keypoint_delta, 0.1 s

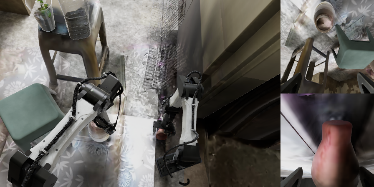R 324 1211 232, -10 87 -49, 98 -1 -21, 92. L -73 774 237, -18 97 18, -74 -1 -67, 94. Camera 1244, 14 91 38, 99 -16 0

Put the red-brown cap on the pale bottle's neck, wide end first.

R503512494496500503505501503
